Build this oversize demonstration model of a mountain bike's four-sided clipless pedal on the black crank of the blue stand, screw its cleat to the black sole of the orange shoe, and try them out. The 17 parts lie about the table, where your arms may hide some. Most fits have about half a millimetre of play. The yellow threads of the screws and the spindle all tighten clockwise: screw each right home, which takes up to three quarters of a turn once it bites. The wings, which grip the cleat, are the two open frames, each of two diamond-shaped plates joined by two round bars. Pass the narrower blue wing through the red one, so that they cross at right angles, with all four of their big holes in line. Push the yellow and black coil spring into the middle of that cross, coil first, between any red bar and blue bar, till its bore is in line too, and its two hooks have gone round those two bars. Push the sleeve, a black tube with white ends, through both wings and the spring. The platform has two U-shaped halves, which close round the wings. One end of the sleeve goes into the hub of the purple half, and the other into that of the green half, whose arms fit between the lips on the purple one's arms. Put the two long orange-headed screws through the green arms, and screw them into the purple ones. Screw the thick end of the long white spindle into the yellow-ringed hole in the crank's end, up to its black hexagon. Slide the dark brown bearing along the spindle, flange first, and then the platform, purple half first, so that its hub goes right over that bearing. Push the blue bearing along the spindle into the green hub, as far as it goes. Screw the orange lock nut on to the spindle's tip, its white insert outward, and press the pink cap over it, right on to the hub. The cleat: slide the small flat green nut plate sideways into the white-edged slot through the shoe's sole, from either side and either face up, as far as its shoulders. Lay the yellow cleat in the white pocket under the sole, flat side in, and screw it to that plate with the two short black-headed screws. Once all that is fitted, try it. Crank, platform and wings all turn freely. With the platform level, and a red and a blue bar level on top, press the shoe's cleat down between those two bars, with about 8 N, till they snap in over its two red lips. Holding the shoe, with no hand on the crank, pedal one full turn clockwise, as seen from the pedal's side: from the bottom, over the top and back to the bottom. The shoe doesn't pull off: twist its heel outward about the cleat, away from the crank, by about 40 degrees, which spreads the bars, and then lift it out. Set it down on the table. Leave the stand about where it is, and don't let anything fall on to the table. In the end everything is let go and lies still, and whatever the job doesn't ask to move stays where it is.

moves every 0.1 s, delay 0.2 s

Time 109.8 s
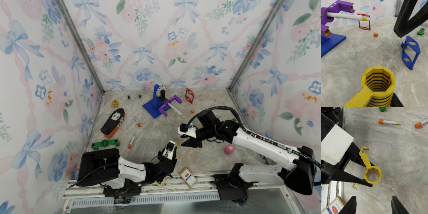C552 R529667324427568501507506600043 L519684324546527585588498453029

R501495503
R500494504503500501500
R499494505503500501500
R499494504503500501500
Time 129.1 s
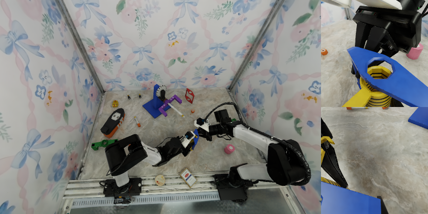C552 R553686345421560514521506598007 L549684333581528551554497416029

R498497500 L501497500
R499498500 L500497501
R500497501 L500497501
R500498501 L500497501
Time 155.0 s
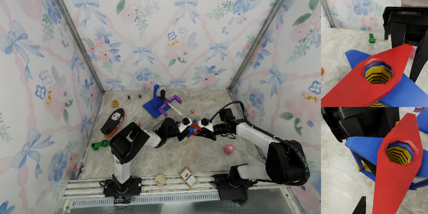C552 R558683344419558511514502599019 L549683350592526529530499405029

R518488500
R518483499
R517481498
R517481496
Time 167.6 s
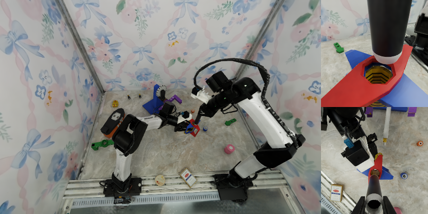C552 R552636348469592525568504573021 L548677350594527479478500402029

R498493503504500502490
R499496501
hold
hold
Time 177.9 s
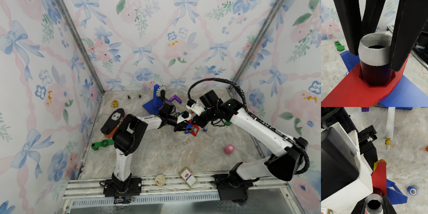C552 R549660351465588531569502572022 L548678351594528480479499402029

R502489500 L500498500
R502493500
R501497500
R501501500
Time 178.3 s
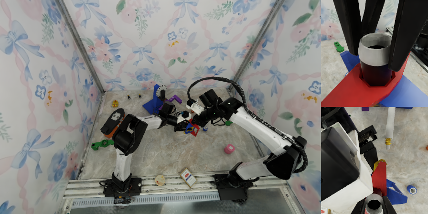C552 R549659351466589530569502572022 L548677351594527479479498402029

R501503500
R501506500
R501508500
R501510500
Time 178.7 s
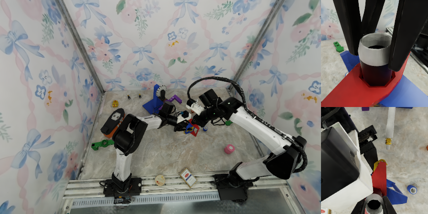C552 R549660351466589530569502572022 L548677351594527479478498402029

R501512500 L501498500
R501511500 L501497500
R501510500 L502496499
R501509500 L502496499
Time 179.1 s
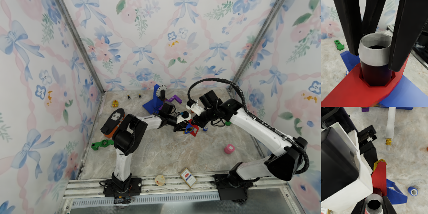C552 R548661351465588531569502572022 L547678351594529480479499402029

R501509499 L502495499
R501509499 L502495499
R501509499 L502495499
R501509499 L502496499
R501509499 L502496499
R501509499 L502496499
R501509499 L501496499
R501509499498499498490 L501497499
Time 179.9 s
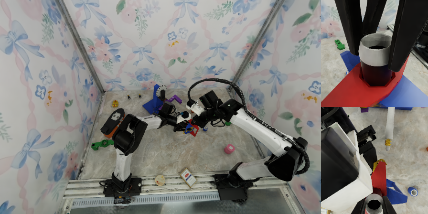C552 R548661351465588532570502572021 L547678351594529480480499402029

R501509499498499498490 L501497499
R501510499498499498490 L501497499
R501510499498499498490 L501497498
R501510499498499498490 L501498498
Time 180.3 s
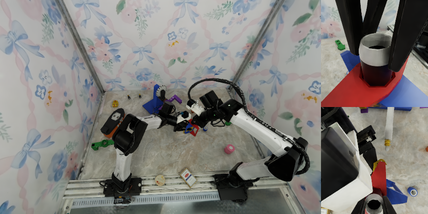C552 R548660352465588532570502572021 L547678351594528480480499402029

R501510498498499498490 L501498498
R501511498497499498490 L501498498
R501511498497499497490 L500499498
R501511498497499497490 L500499498
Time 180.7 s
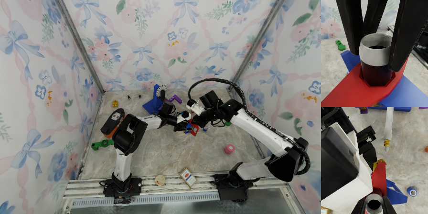C552 R549660352465588533570501572021 L548678352594528480480499402029

R501511498497499497490 L500499498
R501511498497499497490 L500499498
R501511498497499498490 L500499498
R501511498497499498490 L500499498
R501511498497499497490 L500499498
R501511498497499497490
R501508499497499498490
R501506499497499498490
R501503499497500498490
R501501500497500499490
R500498501
R500497501
R500497502
R500498502 L499502502
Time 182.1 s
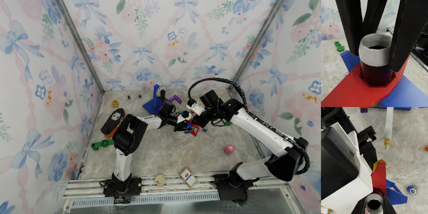C552 R549660351465588532570502572021 L548677351594527479479498402029

R500499502 L499502502
R500499503 L499502502
R500499503 L499502502
R500499503 L499502502
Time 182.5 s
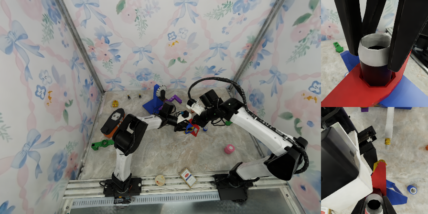C552 R549659351465589531570502572021 L548677351594526478478497402029

R500499503 L499502502
R500499503 L499502502
R500499503 L499502502
R500499503 L499502502
R500498503 L499502502
R499498502 L499501502
R499498502 L500501502
R499499501500500498490 L500501503
R498501500499500495490 L500501502
R498503500499500495490 L500501502
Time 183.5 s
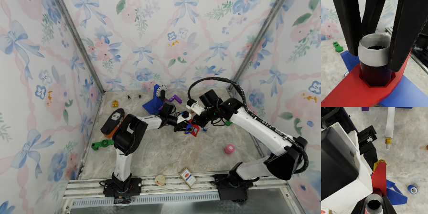C552 R549660351466589530570503572021 L548677350594527478478497402029

R499505500499500496490 L500501502
R500507500
R499509499
R499509499500503498490
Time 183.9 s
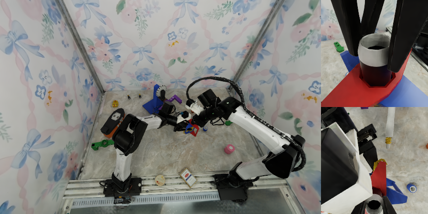C552 R548660351468590529570501572021 L548677351594527479478499402029

R499510499500507498490
R499509499499510499490
R499509499499511499490
R499509499499512499490
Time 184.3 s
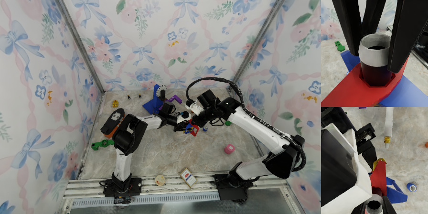C552 R548660351470590531572500569021 L548678351594528480479500402029

R499509499499509499490
R499509499499506499490
R499509499499503499490
R499509499
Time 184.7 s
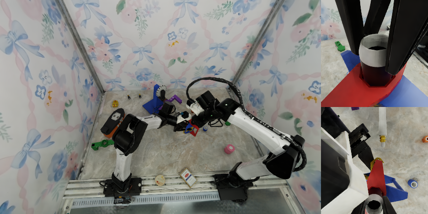C552 R548660351473590534578500563021 L548678351594528480479501402029

R499509499 L501498499
R499509499
R499509499
R499509499
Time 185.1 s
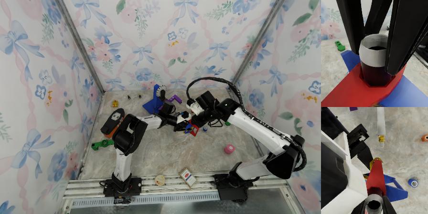C552 R548660351473590534579501561021 L548678351594528480479500402029

R499509499
R499509499
R498509499
R498509499
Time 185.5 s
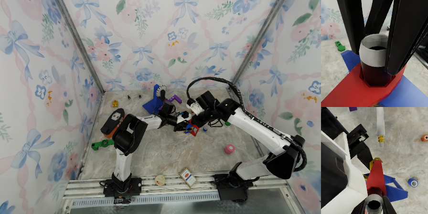C552 R549660351473590534579500561021 L548678351594528480479500402029

R498510499
R498511499499499500490
R499512498500498501490
R499513498
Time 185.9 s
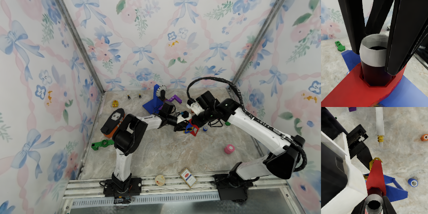C552 R549660351473590535580501560021 L548678351594528480479500402029

R499514499
R498508500500501502490 L497504502
R498509500500504502490 L497504502
R498509500500507502490 L498503501
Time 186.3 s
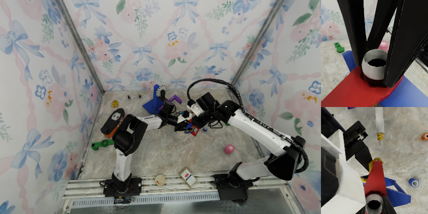C552 R549662351473590535580501560021 L548677351594527479479499402029

R498509500499509502490 L498503501
R498508500499510501490 L498502502
R498508500499511501490 L499501502
R498507500499508501490 L499501502
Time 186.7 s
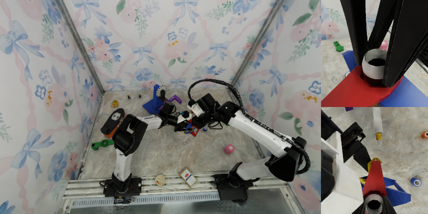C552 R549663351473589536583502556021 L548677350594528479479497402029

R498508500499506500490 L499501502
R498507500499503500490
R498508499
R499508499
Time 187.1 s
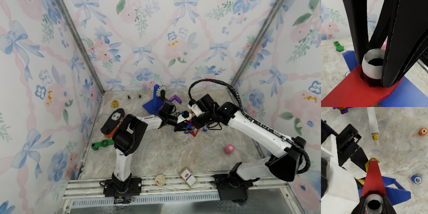C552 R549663351475589538586503550021 L548677351594528479479498402029

R499508499
R499508498
R499508498
R499508498
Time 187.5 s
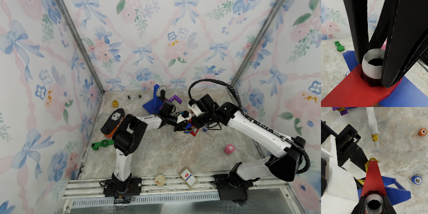C552 R549663351475589539587503550021 L548677351594528480479498402029

R499508498
R499508498
R499508498
R499508498
R499505498499495499490
R500504499499488499490
R500502500499482498490
R499501499499477498490
R499501498499476498490
R499501498500475498490
R499501497500481498490 L501501498
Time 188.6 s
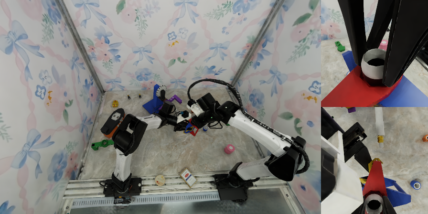C552 R548662352470589535579502561021 L548677351594527480479499402029

R499501497500487499490 L501501498
R500501497499492499490 L501501498
R500502497499495499490 L500502498
R500502497499496499490 L500502498
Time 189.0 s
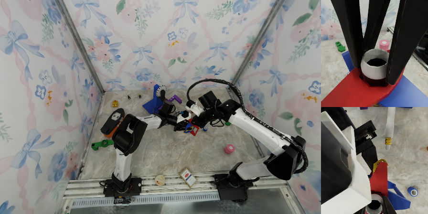C552 R548662352466589531569501573021 L548677351594527480479499402029

R500502497499497499490 L500502498
R500502497 L500502498
R500502497 L500502498
R500502498 L500501498
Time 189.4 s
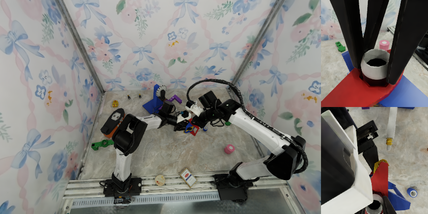C552 R548662352465589530567501574021 L548677351594527480479499402029

R500502498 L500502498
R501502498 L500501499
R500502498 L500502499
R500502498 L500501499
R500502498 L500501499500500500509
R501502498
R501502498
R500502498
R500502498
R500502498
R500502498
R500502498
R500502498
R500501498
R500501498
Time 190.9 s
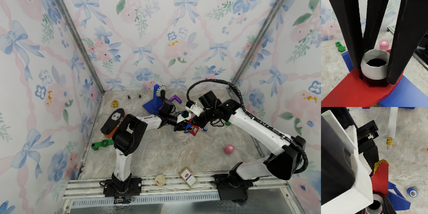C552 R548662352465589530567501574021 L548677351594527480479500402030

R501501499
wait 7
R498497496506496500490 L499497500506498500500
R496494494512494500490 L498494501513496501500
R496490494519493500490 L497490503519493501500
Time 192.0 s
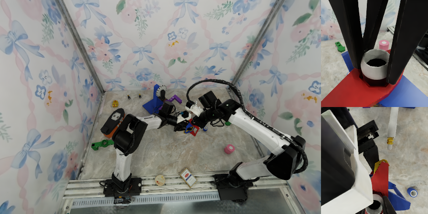C552 R548663351465589530567501575021 L548677351594527480479500402030

R494484496523493501490 L495483507524490500500
R494481500526493501490 L494480512526488500500
R493482503526493501490 L494480515527487500500
R494483505526494501490 L494480516527487500500
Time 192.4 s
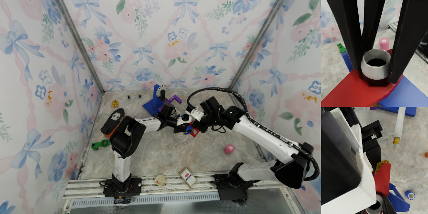C552 R548662347463584538561491579021 L547677349594530485480512403030

R494483504526494501490 L494480516527487500500
R495483504526494501490 L494479515527487500500
R496483504526494501490 L495478515528488500500
R496483504526494502490 L495477515527488499500
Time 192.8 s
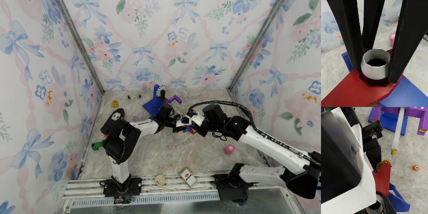C552 R546659346458574553555474579021 L545673350594533499487533406030

R496483504527494502490 L495477514527488499500
R495483503526494502490 L494477513527488499500
R495482503526494501490 L494475512528488498500
R496481504526494502490 L494474512528488498500
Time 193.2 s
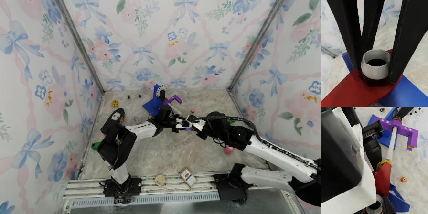C552 R545658345452560565550458576021 L543670352593533513493553416030

R497482503526494502490 L495474511528488498500
R497482503526494502490 L495473510527489498500
R496481502526494502490 L495473510527489497500
R497479503527495503490 L495472509527489497500
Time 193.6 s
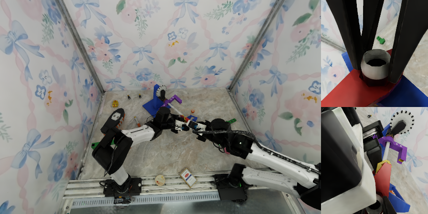C552 R544656344446543572544442568021 L541667354591530528498571430030

R498479503527495503490 L494473509527489497500
R498478503527494504490 L495472508527489497500
R498477502527494503490 L495472507527489497500
R498478501526493503490 L495472506527489497500
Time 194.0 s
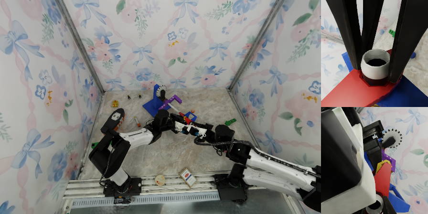C552 R543655344440525576541428556021 L539663356589523540501585448030

R498478501526493503490 L494472505527490497500
R498479501526492503490 L494473504527490497500
R497480501526492503490 L494474503526490497500
R498481500519494503490 L496478501520492497500
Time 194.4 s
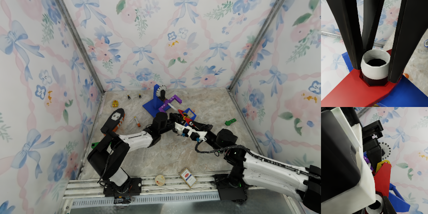C552 R542653345435507576538417541021 L538658358585513550504595469030

R499481499518495503490 L497478500518493497500
R499483499517495503490 L497480499517493497500
R499487499516495502490 L497485499516493498500
R498489499516494502490 L496488499515493499500
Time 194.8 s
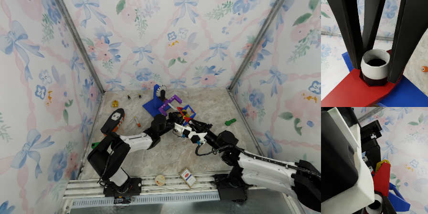C552 R541650346431491572538411526021 L536653359582502557505599489030

R499489499516494501490 L497488499516494499500
R499490499515495501490 L498489499515494499500
R500493498511496500490 L499494499510495498500
R500497498505498500490 L501499499505497498500
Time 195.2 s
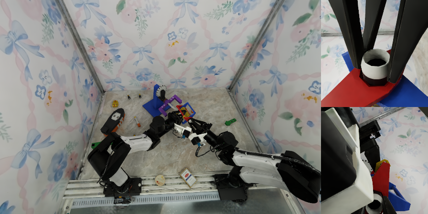C552 R540648347427479565539409514021 L534649359579493561504600506030

L503503499
R500504501 L502506501
R499507502497500497490 L502510502497498500500
R499509503496500497490 L502512502496498500500
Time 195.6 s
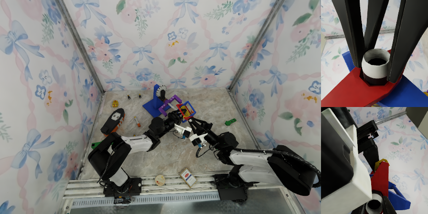C552 R540646346427471562541409506021 L534645358578486561505599516030

R499508503496500497490 L502512503496498500500
R499507502497500498490 L501511502495498501500
R499505502498500498490 L501509501496499501500
R499504501 L501506501497499501500
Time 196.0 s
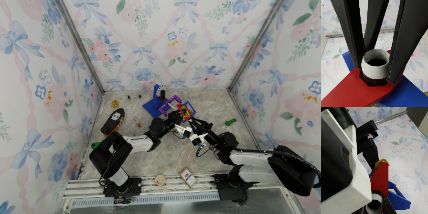C552 R541646346427473562540409507021 L534646359578485561506599516030

R499504501 L501505501
R499503501 L501505501
R499503501 L501505500
R499503501 L501505501
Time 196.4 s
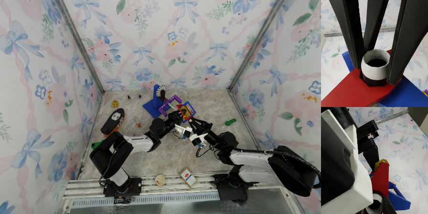C552 R541647346426473562539408508021 L534646359577486562506599515030

R499503501 L501505500
R499503501 L501505500
R499503501 L501505501
R499503501 L501505501
R499503501 L501505501
R499503501 L501505500
R499503501 L501504500498500501514
R499503501 L501504500498500501506
R499502501 L500504501
L499504502
L499504502
